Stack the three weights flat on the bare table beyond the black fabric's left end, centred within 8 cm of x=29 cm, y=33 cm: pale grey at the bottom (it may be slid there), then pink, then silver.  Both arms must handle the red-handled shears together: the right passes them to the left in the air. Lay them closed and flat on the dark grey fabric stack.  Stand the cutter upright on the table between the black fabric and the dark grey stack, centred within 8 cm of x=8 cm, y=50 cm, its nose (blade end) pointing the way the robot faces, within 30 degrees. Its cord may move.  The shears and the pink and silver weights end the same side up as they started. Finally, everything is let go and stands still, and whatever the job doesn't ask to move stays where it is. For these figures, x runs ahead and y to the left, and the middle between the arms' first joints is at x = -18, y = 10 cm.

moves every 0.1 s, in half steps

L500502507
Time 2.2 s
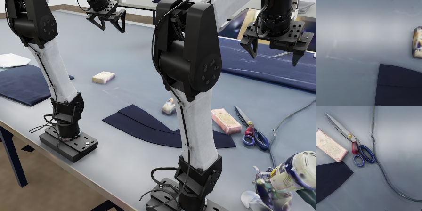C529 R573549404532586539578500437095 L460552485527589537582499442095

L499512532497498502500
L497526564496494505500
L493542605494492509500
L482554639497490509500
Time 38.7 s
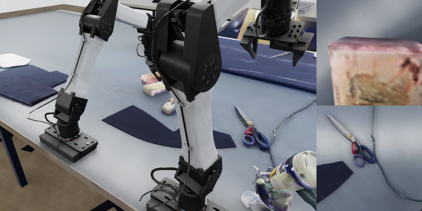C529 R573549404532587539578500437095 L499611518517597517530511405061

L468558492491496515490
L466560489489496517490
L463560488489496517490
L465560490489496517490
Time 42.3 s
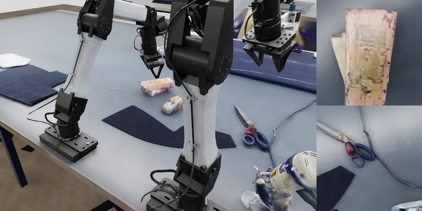C529 R575558410534591523557499418056 L495604511508599511536507407094

R525542520491566508500 L540492416491468508500
R524536518493566507500 L540502416491464508500
R521530517494566506500 L534508420491460508500
R519530514494564506500 L531506424493458507500
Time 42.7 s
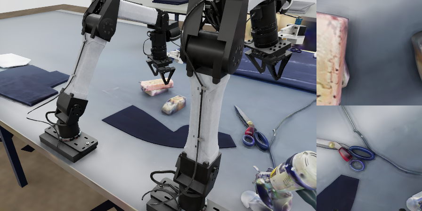C529 R577564414533594511535498406056 L503606499504600506546504411094

R516532513493564507500 L532506426493458507500
R515534512492564510500 L534508425493458507500
R513534513492562510500 L536512424492458506500
R510536512492562510500 L534518425490458507500
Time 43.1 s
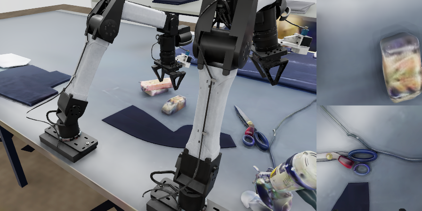C529 R581571419528596499503498400056 L511607487502600504562502421094

R508538512493562512500 L529522431488460508500
R508538512493562512500 L525522440489464509500
R505538511496560512500 L513522458491472508500
R503538512501560512500 L506520472493480507500
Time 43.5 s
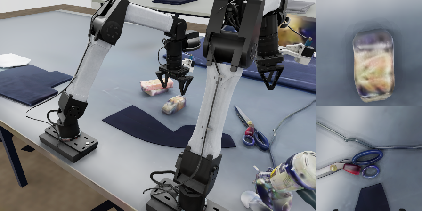C529 R583576424523597492479498402056 L515609479500600501571501430094

R502540511502560513500 L501510487494488506500
R503540515504560514500 L497510492496492505500
R507542517504560514500 L497510492496496505500
R507542514504560517500 L497510492496498505500
